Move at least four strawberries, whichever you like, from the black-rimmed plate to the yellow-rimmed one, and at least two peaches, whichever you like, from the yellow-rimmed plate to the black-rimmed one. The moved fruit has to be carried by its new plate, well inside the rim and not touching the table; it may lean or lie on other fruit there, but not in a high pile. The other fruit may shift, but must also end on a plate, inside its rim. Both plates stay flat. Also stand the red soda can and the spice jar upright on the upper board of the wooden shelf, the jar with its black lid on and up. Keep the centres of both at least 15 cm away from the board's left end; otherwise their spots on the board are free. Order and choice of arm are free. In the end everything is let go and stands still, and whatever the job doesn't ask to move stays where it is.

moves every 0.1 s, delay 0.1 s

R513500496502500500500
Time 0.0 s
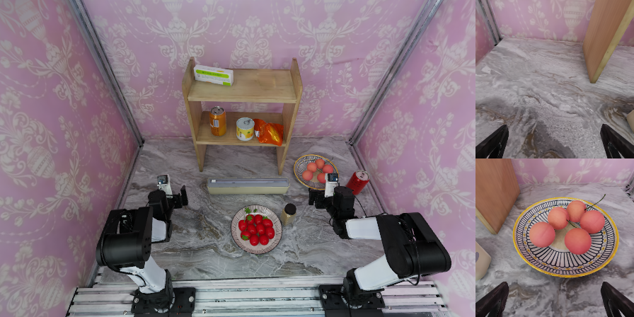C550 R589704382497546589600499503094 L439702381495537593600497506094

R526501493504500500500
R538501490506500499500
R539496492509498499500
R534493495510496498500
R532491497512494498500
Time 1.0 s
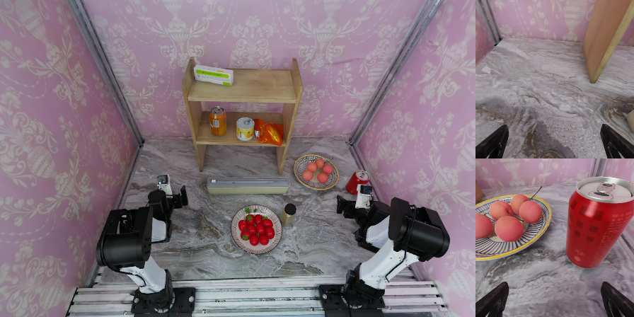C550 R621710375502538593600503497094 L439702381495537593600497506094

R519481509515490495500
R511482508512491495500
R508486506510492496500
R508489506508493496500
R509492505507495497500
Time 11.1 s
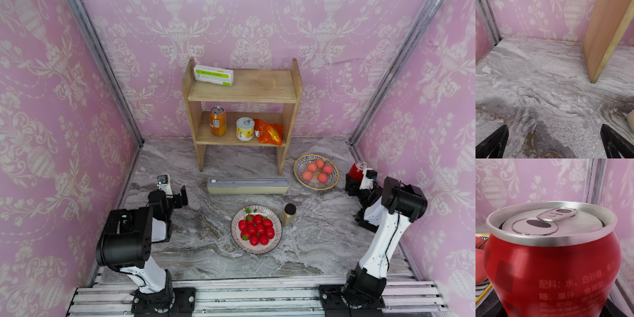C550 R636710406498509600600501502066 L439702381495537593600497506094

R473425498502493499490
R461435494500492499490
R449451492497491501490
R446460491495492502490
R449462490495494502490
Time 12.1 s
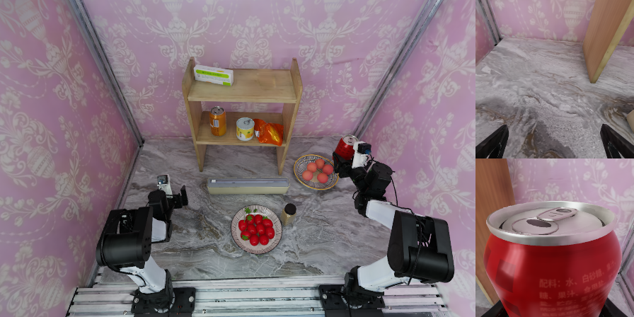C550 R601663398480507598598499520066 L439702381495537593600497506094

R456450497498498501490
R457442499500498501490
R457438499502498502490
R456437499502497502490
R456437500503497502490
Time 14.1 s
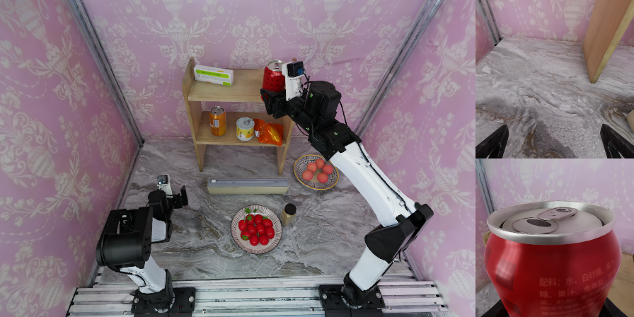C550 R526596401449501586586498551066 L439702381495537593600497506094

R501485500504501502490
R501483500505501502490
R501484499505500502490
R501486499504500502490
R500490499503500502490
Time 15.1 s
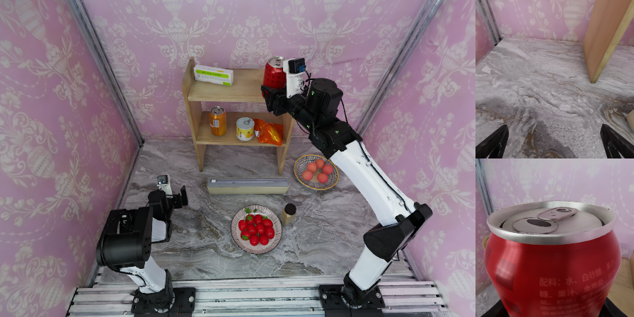C550 R526593402450498587587497550066 L439702381495537593600497506094

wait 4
R493503511
R487505523502500501490
R481509535
R478515540501500501490
R478515540501500501490
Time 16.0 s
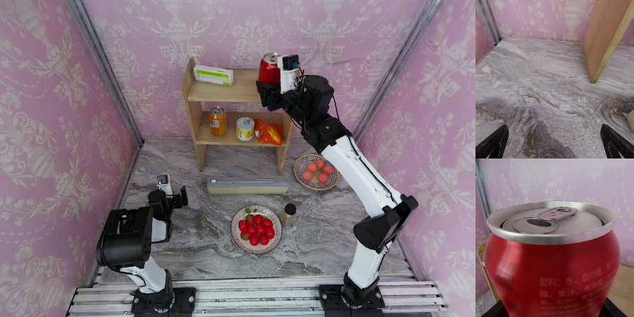C550 R521594411450495587587497550066 L439702381495537593600497506094

R487508525
R490503520
R492498517
R491497519503500501490
R492507519
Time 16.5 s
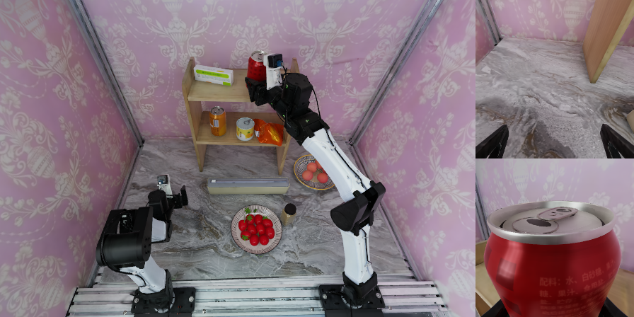C550 R515596421450491586587497550066 L439702381495537593600497506094

R492517518497500498490
R495520514495500497490
R497522510493500496490
R499520506493500496490
R499518504493500496490
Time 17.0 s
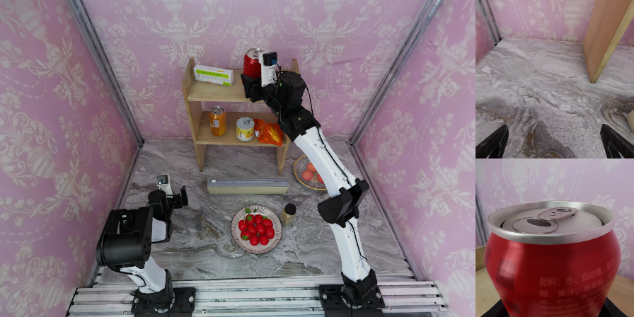C550 R512597426450489586587497550066 L439702381495537593600497506094

R500519505493500496490
R500520506493500496490
R499523507493500496490
R499522506493500496490
R499519505494500497490
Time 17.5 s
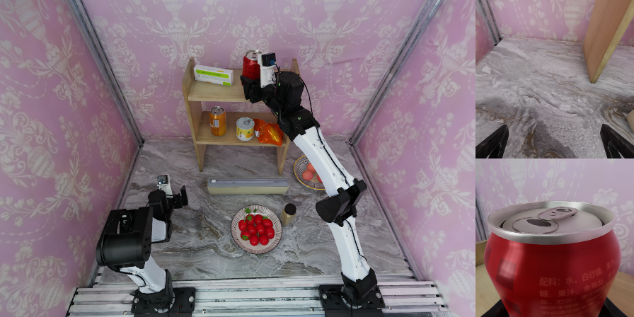C550 R511600426450492586587497550066 L439702381495537593600497506094

R500516504495500497490
R501514503495500497490
R501513503496500497490
R501513503496500498490
R500511502496500498490
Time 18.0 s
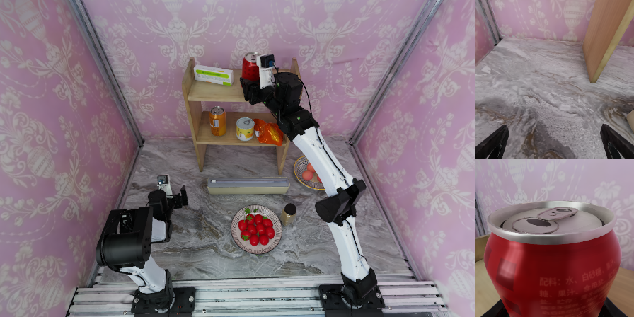C550 R511601427450495587587497550066 L439702381495537593600497506094

R499510502497499498490
R499507501
R499503500
R499502500
R499502501
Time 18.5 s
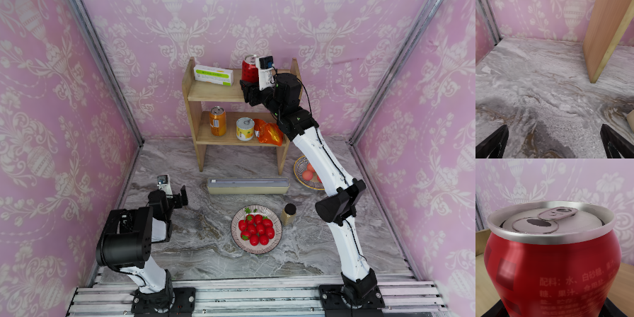C550 R511604427450498587587497550066 L439702381495537593600497506094

hold
hold
hold
R500500500500500500515
R500500500500500500515
R500501500499500500511
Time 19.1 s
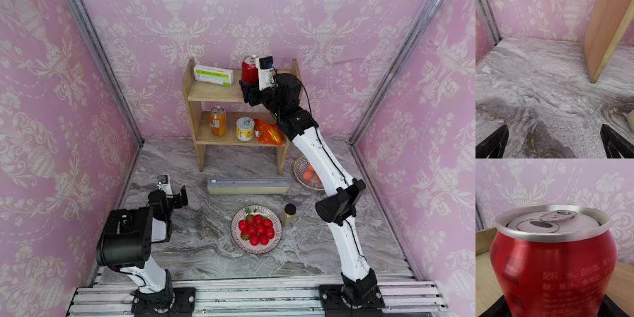C550 R511603427450496587587497550074 L439702381495537593600497506094

R500507500497500499500
R500510501496500498500
R499512502496500498500
R504511494496500498500
R508510486496500498500
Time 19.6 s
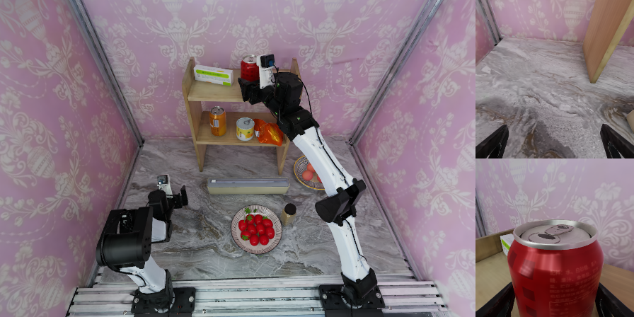C550 R511602427450495586586497550079 L439702381495537593600497506094

R516502473
R522489463
R523487460502501502500
R516485471504501503500
R516487471504500503500
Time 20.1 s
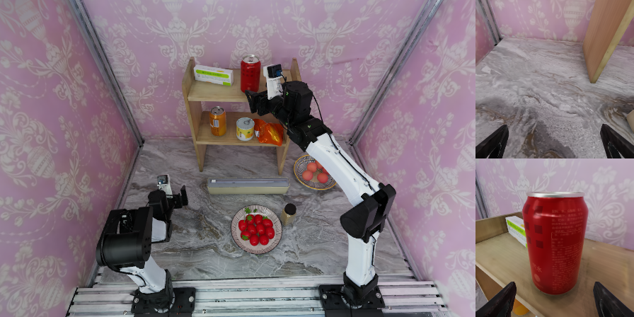C550 R518606416449502586586497551079 L439702381495537593600497506094

R517493469503499502500
R521501464
R517495471503498502500
R516501475503496502500
R515513479503493501500
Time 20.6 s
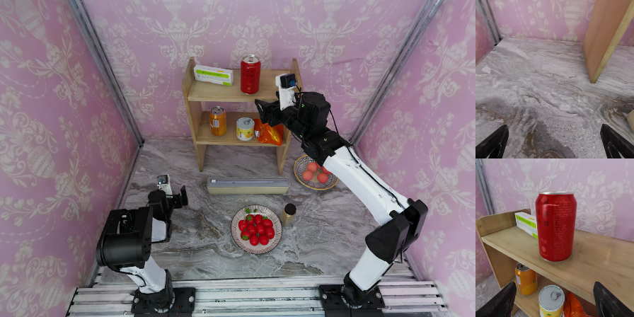C550 R525605403448501586585497552079 L439702381495537593600497506094

R516530478500491499500
R511522483501492499500
R509518482502491500500
R509517481503489500500
R512527478502488499500
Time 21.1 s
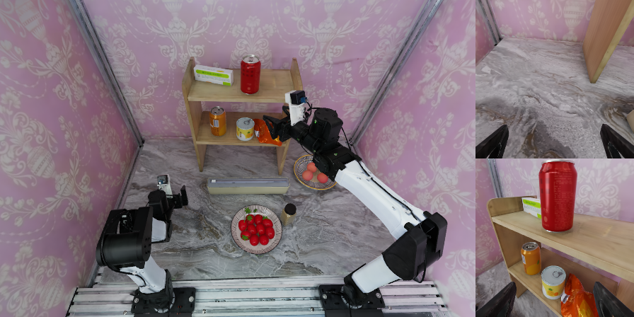C550 R531617396441505581581497559079 L439702381495537593600497506094

R509520483502490499500
R507520482503489499500
R508522480503488499500
R512530478502487498500
R508521482502489498500
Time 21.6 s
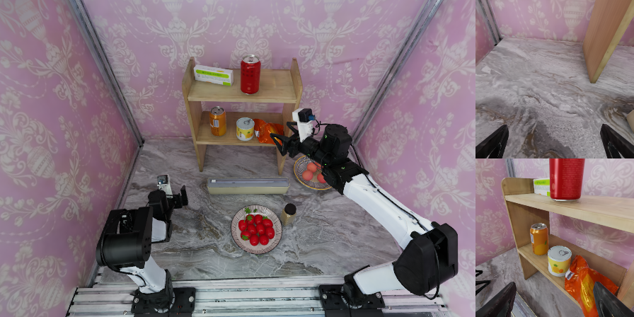C550 R537630390432508573573498568079 L439702381495537593600497506094

R506521481503488498500
R507524479503487498500
R511532476502487498500
R508524481502489498500
R507524480502488498500
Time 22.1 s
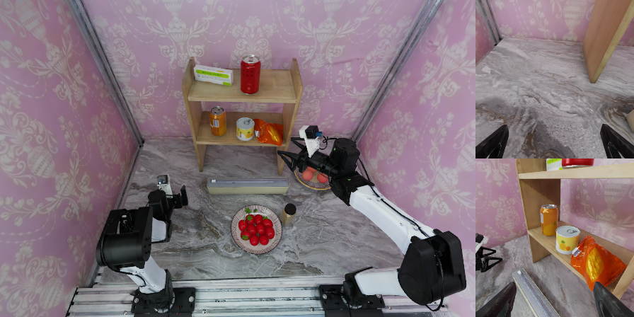C550 R542642383424511564564498577079 L439702381495537593600497506094

R508525479502487498500
R511533476501486498500
R508526480501488498500
R507526479502488498500
R508528478502487497500
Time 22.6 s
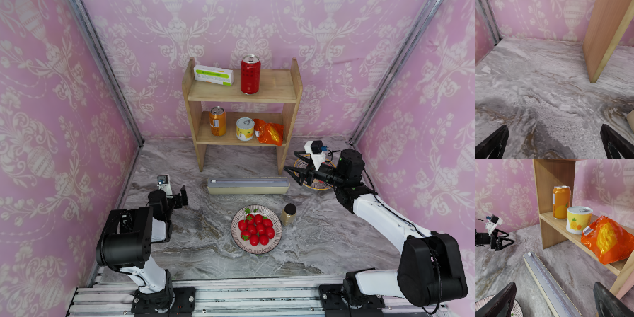C550 R547654377417514554554498584079 L439702381495537593600497506094

R511536476501486497500
R508529480501488498500
R507532479500487498500
R508536478500487497500
R511545476498486497500
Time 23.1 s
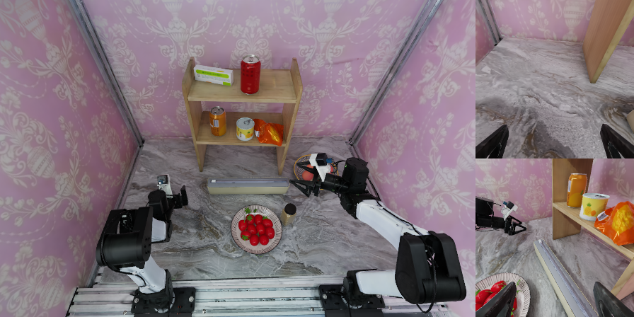C550 R552663371411515543543495590079 L439702381495537593600497506094

R508539479497488498500
R508540477496487498500
R509542475496486498500
R510544474495487498500
R510544472494486498500
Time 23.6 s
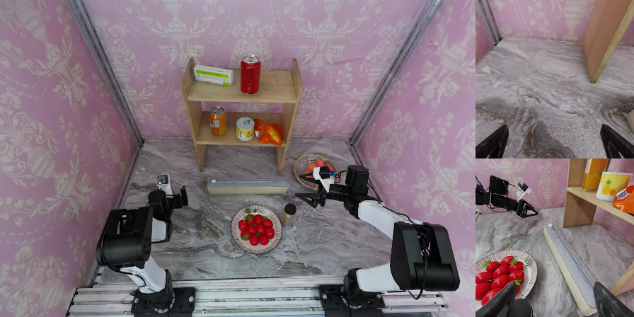C550 R557677365407520532532494595079 L439702381495537593600497506094

R509538473496486499500
R506526477497489500500
R504523474496490501500
R502519474496491502500
R504517478495492503500
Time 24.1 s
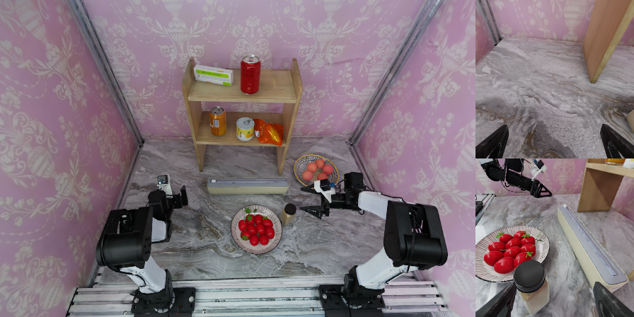C550 R562690360406526521520493598079 L439702381495537593600497506094

R503514480495494504500
R501510481494495504500
R500507483495496504500
R500506485494496504500
R501506487493497504500
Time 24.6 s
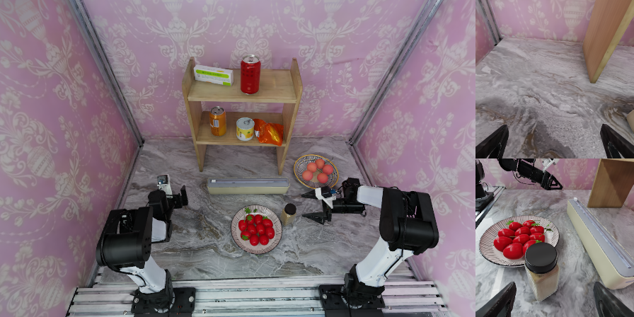C550 R564695356405527514512492599079 L439702381495537593600497506094

R501506487493497503500
R501506486493498503500
R501505487492498503500
R500504489491499503500
R499502490491499503500
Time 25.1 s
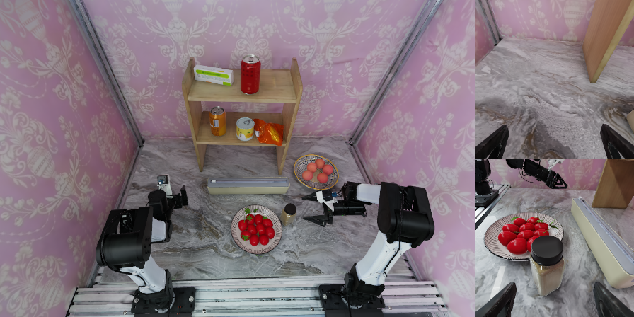C550 R565698355404526511509491599079 L439702381495537593600497506094

R499501490491500502500
R499501491491500502500
R499501491491500502500
R499501492491500502500
R499501494493500502500
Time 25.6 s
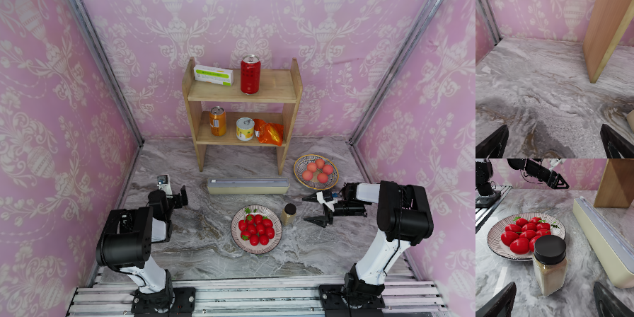C550 R565698353404526510508493599079 L439702381495537593600497506094

R499500496495500501500
R499499498
hold
hold
hold
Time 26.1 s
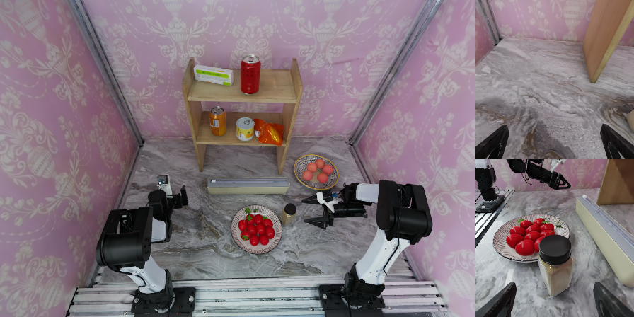C550 R564698352404525508508499600079 L439702381495537593600497506094

R492504501501500503500
R485510502501500506500
R479514503502501509500
R476515504502501511500
R480510508504501510500
R484504512506501510500
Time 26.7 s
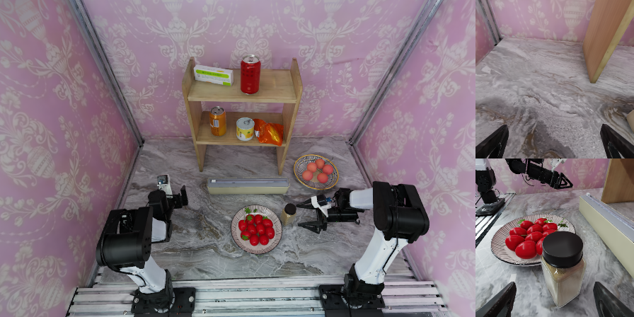C550 R559704350403521508509503600079 L439702381495537593600497506094

R487500514507501509500
R488498511506500508500
R490496510506499507500
R491495509507499507500
R491496505507499507500
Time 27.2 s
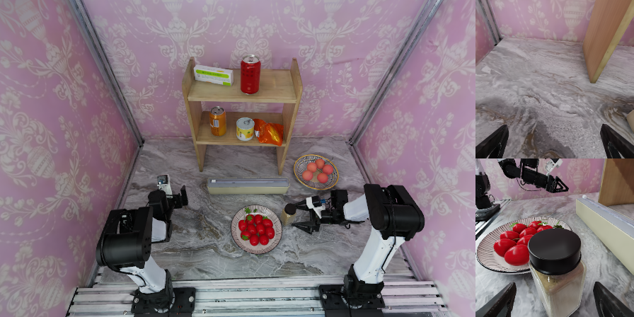C550 R555707353402515511512504599079 L439702381495537593600497506094

R491495503507498506500
R491492504508497505500
R491489505510497505500
R491491501509497505500
R491493498508497504500
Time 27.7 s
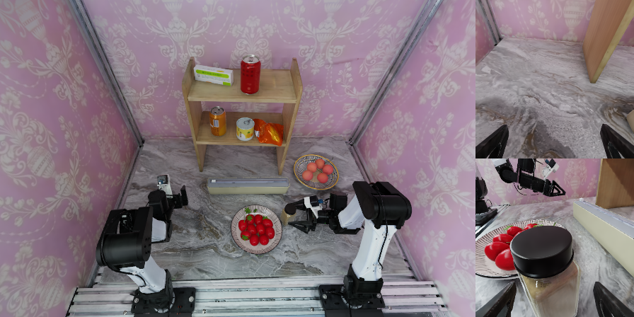C550 R552710354401510513513506599079 L439702381495537593600497506094

R491490499509498504500
R491489500510498504500
R493491498509498503500
R495489498509498502500
R497489498509499501500
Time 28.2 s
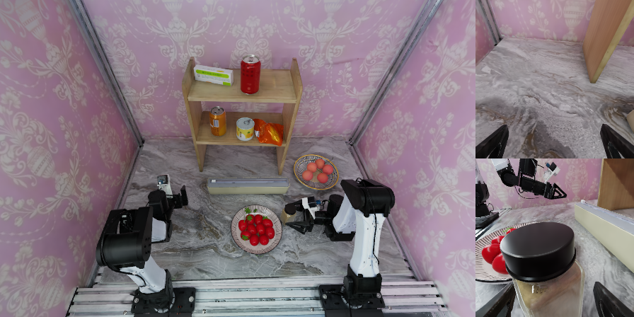C550 R550711355401506512512506599079 L439702381495537593600497506094

R497492497507499501500
R497494497506499501500
R497495496506499501500
R498495496505499501500
R498497497504499501500
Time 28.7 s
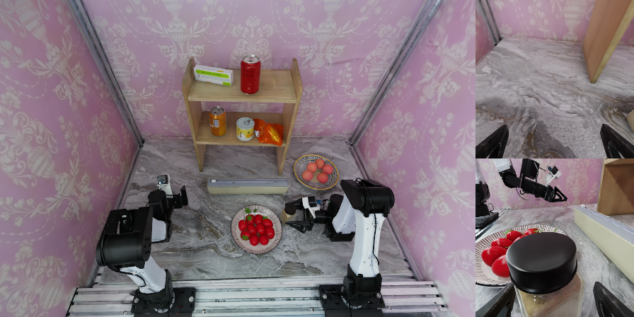C550 R550709355401505511512502599079 L439702381495537593600497506094

R499498499
hold
hold
hold
hold
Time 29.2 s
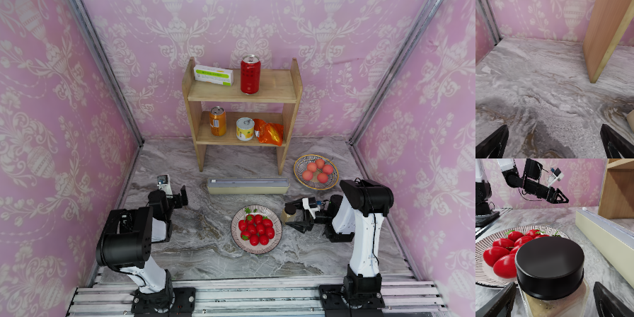C550 R549708354401504511511499599079 L439702381495537593600497506094

hold
R500501500499500500494
R500501500499500500494
R500501500500500500488
R500500500500500500488
R500500500500500500488
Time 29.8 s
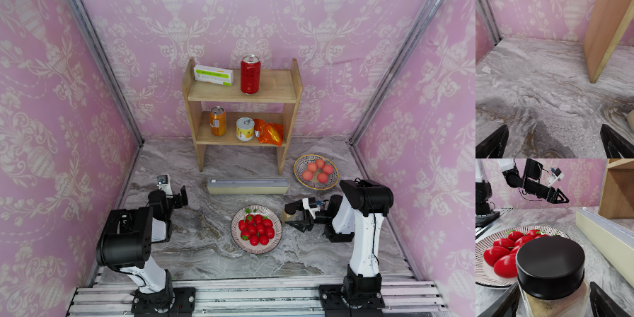C550 R549708354401504511511499599067 L439702381495537593600497506094

R500500501500500500488
R500500501500500500488
R500500501500501500488
R500500501500501500494
R500500501500500500494
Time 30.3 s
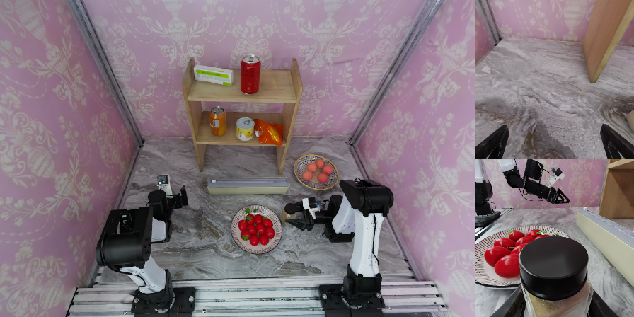C550 R549708354401504510510499599056 L439702381495537593600497506094

R500500501499501500494
R500500501499501500504
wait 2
R500485502500506499500
R500469502500511498500
R500446506502518496500
R500430514505522495500
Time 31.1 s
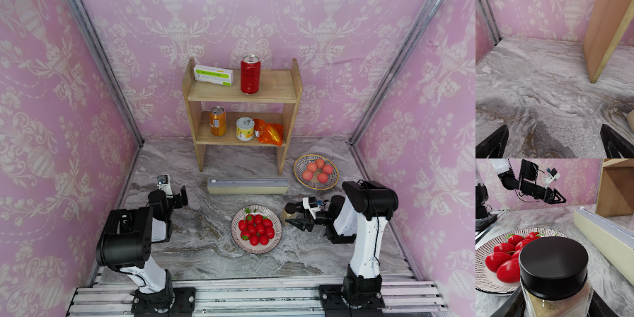C550 R549704353401506516516501599056 L439702381495537593600497506094

R499428525504526494500
R499438533498529494500
R499448540493531495500
R500448547493533495500
R502445548495534496500
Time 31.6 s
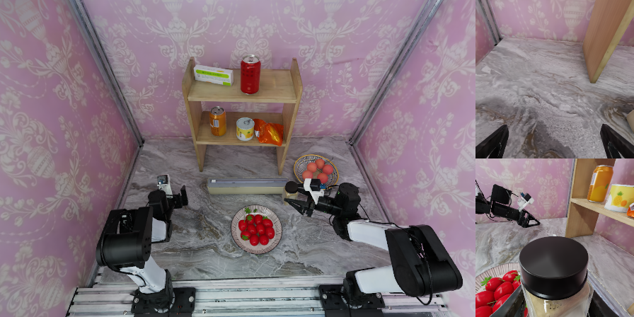C550 R545674360410509542541490591056 L439702381495537593600497506094

R503440547497535496500
R503434545499535498500
R504428543502535499500
R505423541505535500500
R507419540506536501500
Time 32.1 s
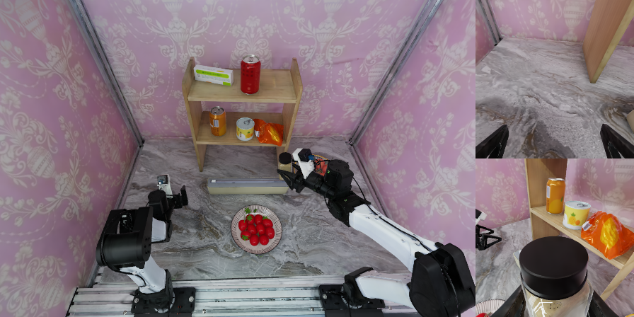C550 R540653375431518570569490572056 L439702381495537593600497506094

R506419540507536503500
R507420539507536504500
R507419535508536506500
R508416533509535507500
R508413529511535508500
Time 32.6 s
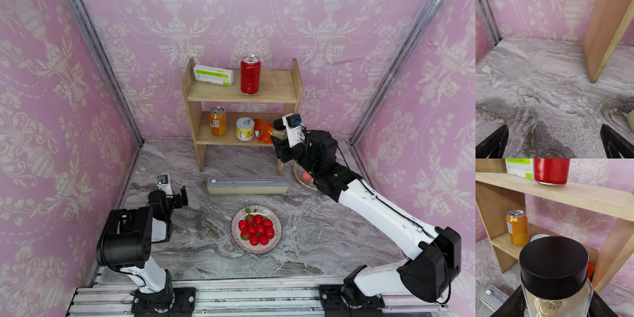C550 R535628390460517590590486542056 L439702381495537593600497506094

R509413527511535509500
R509416524511534510500
R509419521511533511500
R512434514509528510500
R514449507508523508500
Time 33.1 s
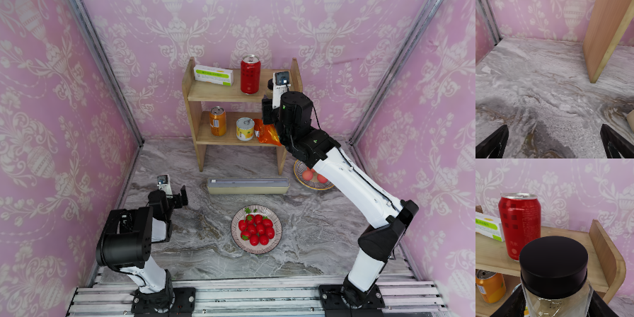C550 R529600402493506600599490508056 L439702381495537593600497506094

R517469500505516506500
R516480497504511505500
R514485496504507504500
R510483496505505505500
R508480496506503506500
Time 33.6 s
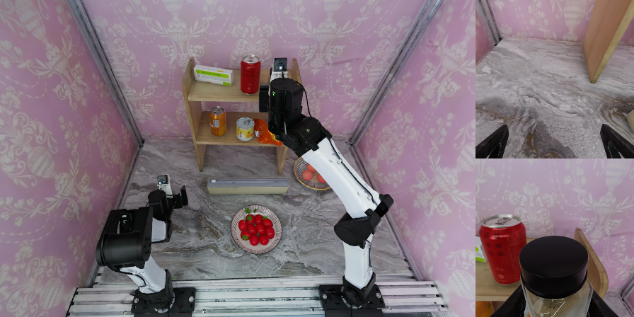C550 R531595404508506600599489493056 L439702381495537593600497506094

R507479496507502507500
R506481496506502506500
R505484497506501505500
R504486497505501505500
R502490498503500503500
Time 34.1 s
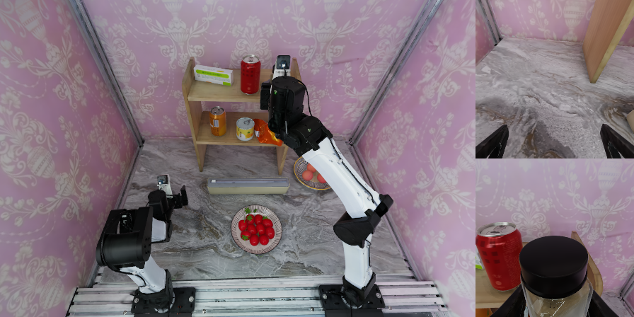C550 R532592404510502599599493490056 L439702381495537593600497506094

R502494498
R501496498
hold
hold
hold
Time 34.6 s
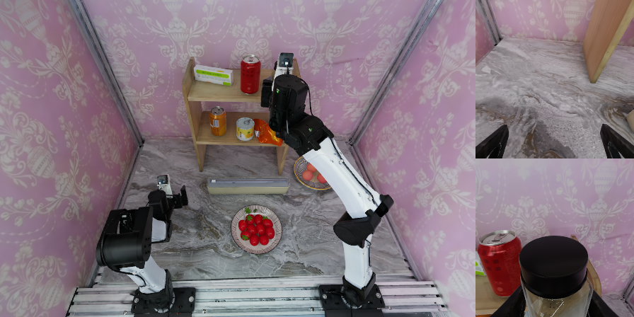C550 R532590404511500599599496489056 L439702381495537593600497506094

R502504514501499500500
R504508529502499499500
R501508528
R501514538502499498500
R497517540501498497500
R496516540502497497500
R498514536502498497500
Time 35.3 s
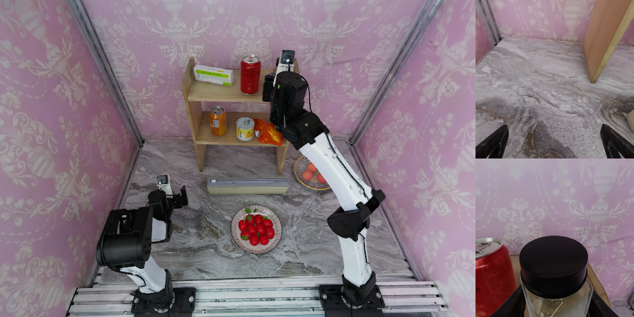C550 R535591414512497599599498488056 L439702381495537593600497506094

R498512529501498497500
R497511521500497498500
R497512516498497498500
R497516513497498498500
R497519513496498498500
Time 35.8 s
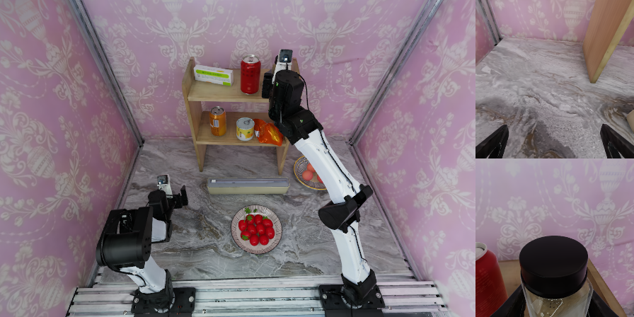C550 R535593421512495599599498488056 L439702381495537593600497506094

R497523514494498497500
R497526515494498497500
R498526516494499497500
R497525515494499497500
R497521512495499498500
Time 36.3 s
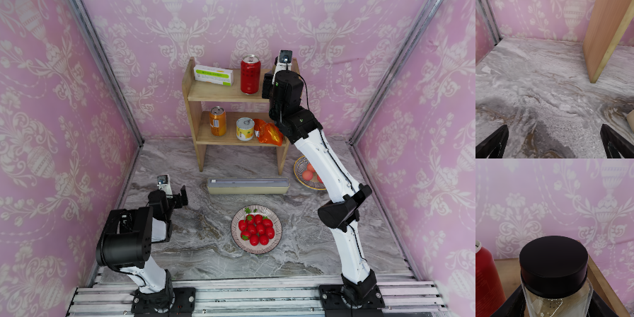C550 R535595422511497599599498488056 L439702381495537593600497506094

R497519511495498498500
R497516509496498498500
R498514509497498498500
R498514509497499498500
R498514508497499498500
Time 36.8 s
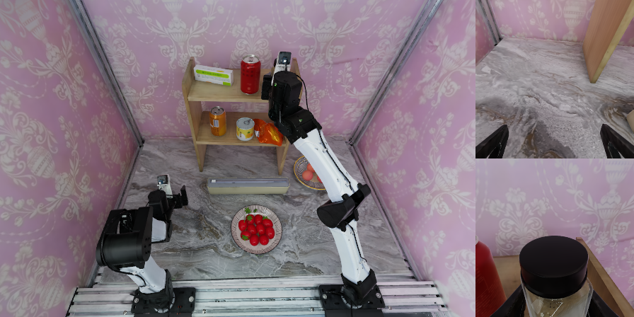C550 R535597423511498599599498489056 L439702381495537593600497506094

R498512507497499498500
R497510505498499498500
R498506503
R499502501
hold
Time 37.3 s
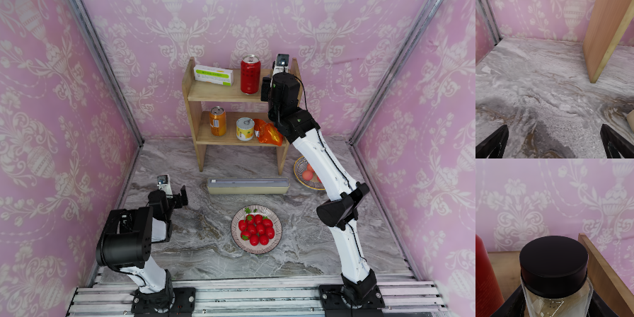C550 R535600425510500600599496490056 L439702381495537593600497506094

hold
R500501499499500499515
R500501499499500499515
R500500499499500500510
hold
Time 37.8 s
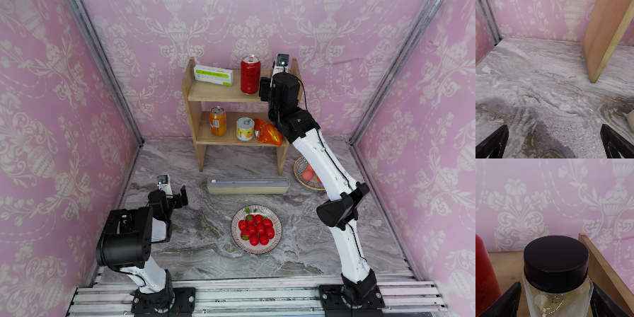C550 R535600425510500600599496490069 L439702381495537593600497506094

hold
R499504501
R497506490
R495504477
R496498462
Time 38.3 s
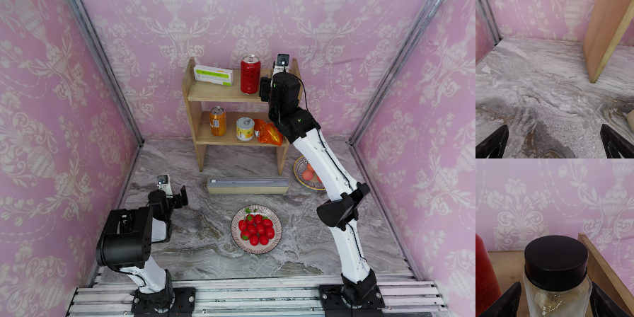C550 R534603425510503599599494491069 L439702381495537593600497506094

R499474447506501504500
R500465441508501505500
R504467454508502505500
R506484462503502503500
R506503465497500500500
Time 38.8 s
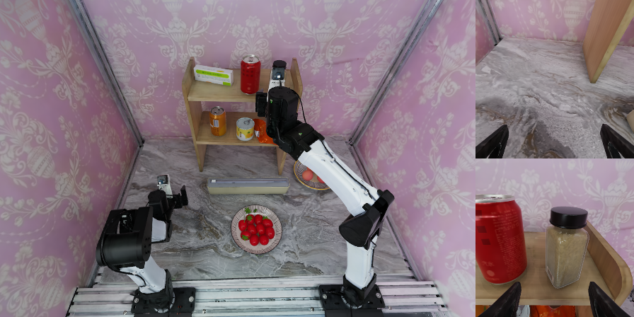C550 R530603409506505600600493495069 L439702381495537593600497506094

R504516464492499498500
R502522465489496497500
R502525467487495497500
R504526473487495497500
R502531475485494497500
